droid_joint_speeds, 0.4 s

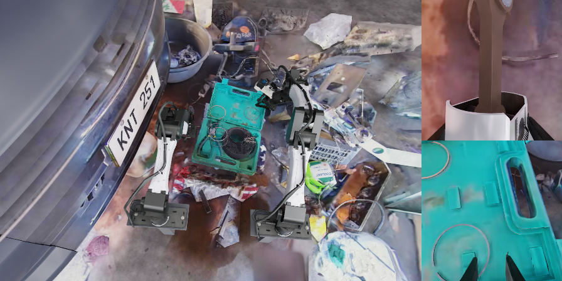R joints -4 150 130 -55 -44 -68, 557 -150 356, 23 69 -69, 94 -33 -1, 25. L joints -4 165 92 13 -2 -5, 531 208 90, 51 2 -86, 4 -100 1, 69. Camera -186 33 1276, 49 3 -87, 8 -100 1

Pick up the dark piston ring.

[0.02, 0.07, -0.04, 0.10, 0.01, 0.02, 0.73, 0.00, 0.14, 0.08, 0.03, 0.00, 0.00, 0.69]
